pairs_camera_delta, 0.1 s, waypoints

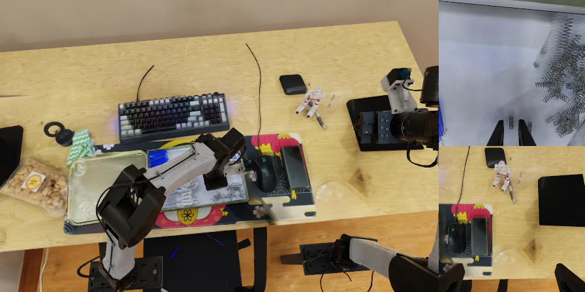R 369 -48 642, -2 -9 100, 100 -7 1, 95. L -18 110 892, -2 40 92, 21 90 -39, 17. Camera 1214, -1 -39 -92

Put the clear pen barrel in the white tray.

R: position x=+0 y=+0 z=+0 | L: position x=+0 y=+0 z=-19 rotation rx=+0.0 ry=-0.1 rz=+0.0 grip=+1
